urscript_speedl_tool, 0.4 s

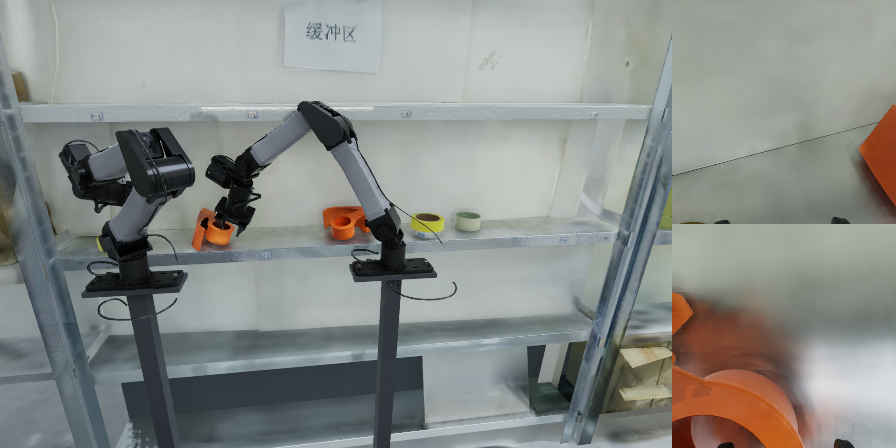R -316 392 1055, -34 86 37, 93 37 -1, 46. L -554 275 1010, 12 36 93, 99 6 -15, 46. Camera 435, 0 33 94, 100 0 0

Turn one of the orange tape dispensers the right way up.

speedl(in_tool([-0.002, 0.001, 0.000, 0.00, -0.01, 0.00]), a=5) # right
rq_move(127) # right
speedl(in_tool([0.000, -0.001, 0.002, 0.00, 0.00, 0.00]), a=5) # left
rq_move(128) # left
